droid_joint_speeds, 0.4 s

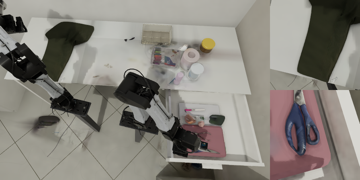R joints -108 73 19 -5 -5 -13, -64 -453 12, -7 -52 -85, -100 7 4, 75. L joints 59 88 109 -90 15 32, 195 439 319, 40 18 -90, 41 -91 0, 95. Camera -199 -221 877, 40 10 -91, 24 -97 0

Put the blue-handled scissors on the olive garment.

[-0.01, 0.01, 0.00, 0.01, -0.01, 0.00, 0.19, 0.00, 0.00, 0.00, 0.00, 0.00, 0.00, 0.00]
